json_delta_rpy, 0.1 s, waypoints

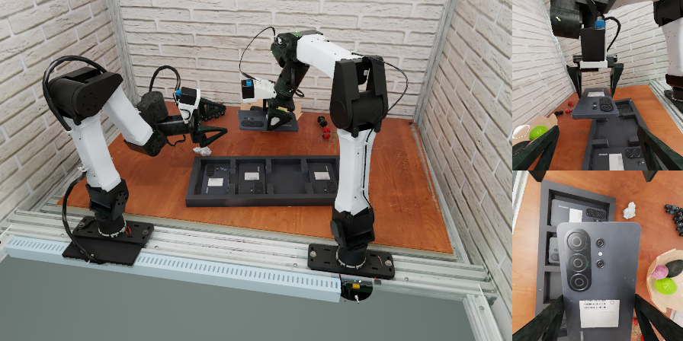R 308 -60 215, 11 40 -91, 94 27 23, 78. L 267 64 223, 23 -97 10, -94 -25 -24, 92. Camera -601 -174 701, 80 13 -59, 16 -99 0

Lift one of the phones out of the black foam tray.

{"right": {"position": {"x": -1.4, "y": 3.4, "z": 8.2}, "rotation": {"roll": 1.5, "pitch": -0.6, "yaw": 0.7}, "grip": 0.40}, "left": {"position": {"x": 1.6, "y": 0.2, "z": -0.2}, "rotation": {"roll": 0.0, "pitch": 0.3, "yaw": 0.7}}}
